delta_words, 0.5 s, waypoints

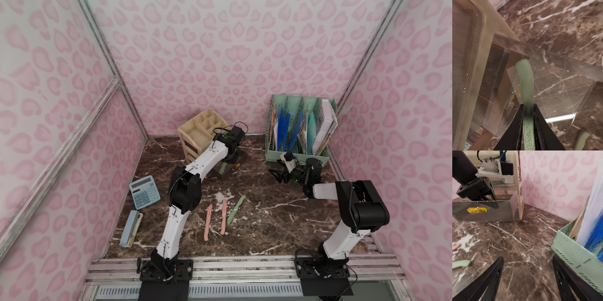R 234 766 536, -72 27 64, 67 2 74, 75. L -7 765 584, -6 91 40, 90 22 -37, 17. Camera 884, -1 77 64, 100 1 0

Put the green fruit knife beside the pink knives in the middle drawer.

R right 0 tipaway 0 open 1 L open 15
